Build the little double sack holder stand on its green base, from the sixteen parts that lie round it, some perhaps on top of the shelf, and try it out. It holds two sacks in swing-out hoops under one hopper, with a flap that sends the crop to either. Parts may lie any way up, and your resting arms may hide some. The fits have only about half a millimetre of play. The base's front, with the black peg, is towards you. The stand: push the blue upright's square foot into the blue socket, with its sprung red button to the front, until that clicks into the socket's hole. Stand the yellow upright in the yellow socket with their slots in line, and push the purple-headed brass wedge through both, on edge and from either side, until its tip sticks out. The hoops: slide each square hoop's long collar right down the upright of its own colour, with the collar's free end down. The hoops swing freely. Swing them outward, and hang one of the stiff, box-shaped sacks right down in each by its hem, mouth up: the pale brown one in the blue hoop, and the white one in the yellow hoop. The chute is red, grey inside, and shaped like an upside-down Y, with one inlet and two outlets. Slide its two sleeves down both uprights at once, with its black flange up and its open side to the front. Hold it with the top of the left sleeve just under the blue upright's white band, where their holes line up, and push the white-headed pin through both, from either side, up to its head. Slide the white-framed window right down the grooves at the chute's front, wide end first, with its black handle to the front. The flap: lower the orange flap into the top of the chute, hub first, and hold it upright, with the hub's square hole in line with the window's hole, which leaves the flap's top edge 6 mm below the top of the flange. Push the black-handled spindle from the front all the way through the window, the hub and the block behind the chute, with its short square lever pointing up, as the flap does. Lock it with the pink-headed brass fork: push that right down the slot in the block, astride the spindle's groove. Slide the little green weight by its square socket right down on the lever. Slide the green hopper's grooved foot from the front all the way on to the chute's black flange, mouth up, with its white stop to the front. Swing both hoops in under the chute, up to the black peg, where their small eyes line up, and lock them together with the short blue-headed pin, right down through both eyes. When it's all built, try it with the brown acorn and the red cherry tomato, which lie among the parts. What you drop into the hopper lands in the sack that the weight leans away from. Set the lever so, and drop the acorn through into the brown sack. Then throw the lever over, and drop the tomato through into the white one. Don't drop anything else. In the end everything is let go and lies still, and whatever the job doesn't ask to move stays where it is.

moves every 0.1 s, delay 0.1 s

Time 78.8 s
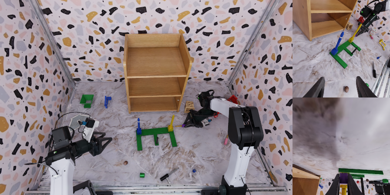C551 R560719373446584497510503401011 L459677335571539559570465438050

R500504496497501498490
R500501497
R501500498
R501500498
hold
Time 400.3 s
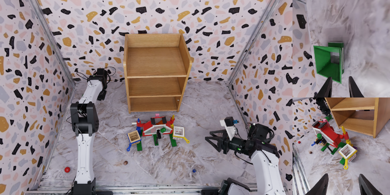C551 R573678337425540553566535566050 L419709417452584526587550500026

hold
L500502500
L501502500
L499506503
L498510506501501500500
L495516508
L491523509
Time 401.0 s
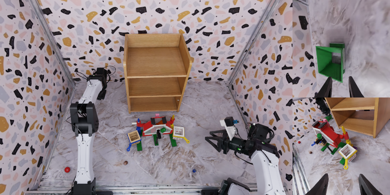C551 R573678337425540553566535566050 L419708418452583527586550500026

L489528507
L487533506
L489538503496500500500
L492542499494500500500
L495539497493500499500
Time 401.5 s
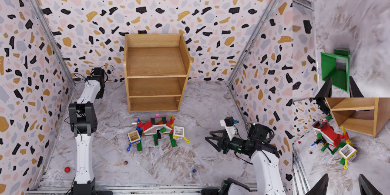C551 R573678337425540553566535566050 L415709421451582530586551502026

L497534497494500499500
L498529497495500499500
L498526498496500499500
L499525498496500499500
L499526497496500499500
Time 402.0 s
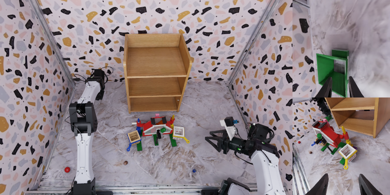C551 R573678337425540553566535566050 L414712421451582529586551502026

L499524497495500499500
L499518497496500499500
L500508499498500499475
L501497501501500499475
L501493502501500500491
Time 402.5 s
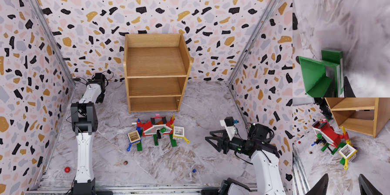C551 R573678337425540553566535566050 L414720419451584525586551499007

L502493502
L502493502
L501495501
L501497500
L501498500
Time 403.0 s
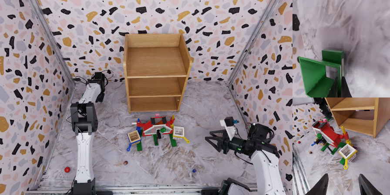C551 R573678337425540553566535566050 L414719420451584525586551500003

L500498500
L500498500
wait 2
L499493498500499500498
L499487496499497500498
L500472496501497499499
L501460497503498498498
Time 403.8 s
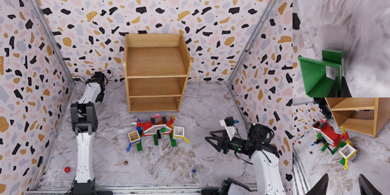C551 R573678337425540553566535566050 L414716419451584525586550500003

L510465487502498491498
L519465478502498485498
L531455469506498477498
L539449463509497472498
L545450451509497468498
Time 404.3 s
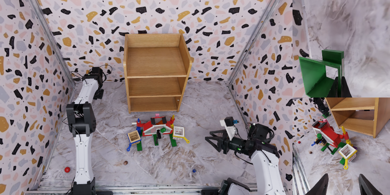C551 R573678337425540553566535566050 L419705413462589525592539502003

L549455445508496466498
L550464437506496465498
L550470435505495464498
L551478429501496466498
L552482425499497469498
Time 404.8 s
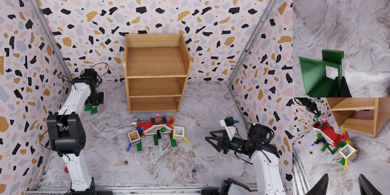C551 R573678337425540553566535566050 L435690387496596528600502507003

L543487430498504482498
L534491434498510494499
L529487448500519508498
L524484457502525517498
L519480465503530525498
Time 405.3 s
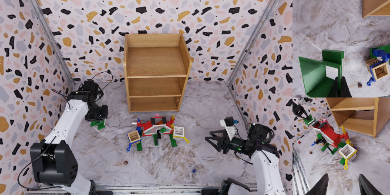C551 R573678337425540553566535566050 L449683362510596527599490498003

L513480466504533531498
L508478467504534534498
L505474470506534535498
L502467473508534535499
L501463475511534534498
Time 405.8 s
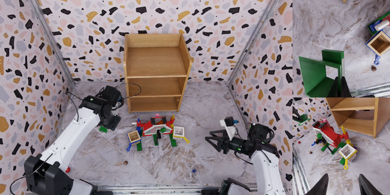C551 R573678337425540553566535566050 L460675350491594534586524455003

L498459476512533534498
L496458476513532534498
L494455478515532535498
L493453479516532536498
L492452481518531536499
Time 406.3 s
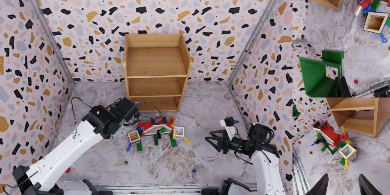C551 R573678337425540553566535566050 L466660340479581555542558430003

L492450483519529535498
L509463487516525522498
L527475491512521510499
L548495496504515497498
L563508500498510489498
